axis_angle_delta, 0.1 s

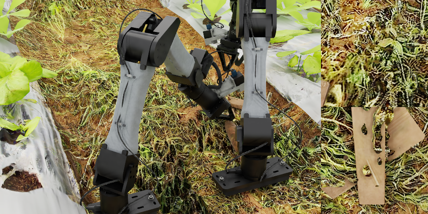R 376 -324 136, 1 12 -99, 53 -84 -10, 75. L 228 -243 48, -9 -73 -68, -99 13 0, 0. Camera -835 407 763, 81 -33 -49, -38 -93 0

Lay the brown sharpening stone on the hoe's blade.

right position: 0.7 -0.6 2.4; rotation: -0.24 -0.97 0.07 4.5; gripper: 7.6
left position: -0.2 0.7 -1.1; rotation: 0.94 0.24 0.25 2.0
